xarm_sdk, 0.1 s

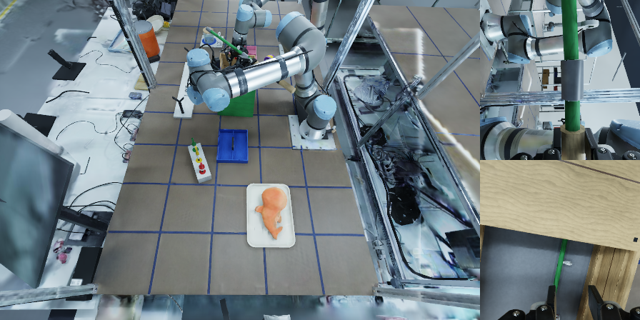R 479 -3 175, 18 -1 -98, 97 19 18, 31. L 386 326 428, -74 -67 -1, -2 0 100, 24. Camera 455 1131 1014, -2 -48 -87, -100 -1 3
right.set_servo_cartesian([478.6, -3.1, 175.2, 169.8, 2.3, 100.5])
right.set_gripper_position(316)
left.set_servo_cartesian([385.8, 326.2, 428.1, 90.8, -0.7, -48.0])
left.set_gripper_position(243)

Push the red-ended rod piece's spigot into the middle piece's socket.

right.set_servo_cartesian([478.8, -1.7, 146.2, 170.8, -3.1, 88.5])
right.set_gripper_position(318)
left.set_servo_cartesian([385.9, 326.4, 427.8, 90.7, -0.7, -48.0])
left.set_gripper_position(0)
